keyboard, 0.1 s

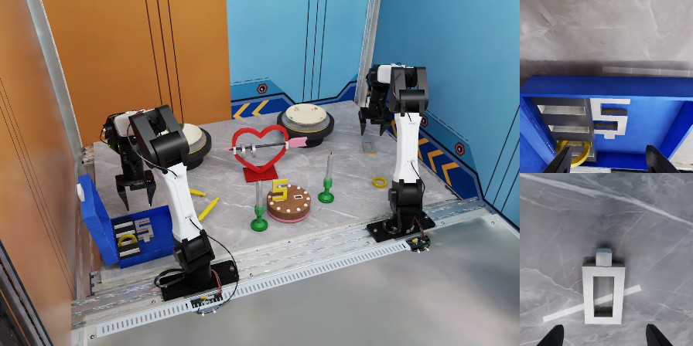R 410 855 1380, 1 100 9, 100 -1 -4, 65. L -351 843 966, 4 97 -24, 93 5 36, 60. Camera 920, 0 60 80, 100 0 0

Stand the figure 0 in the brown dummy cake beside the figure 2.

R> a1 f5 w1 L> x1
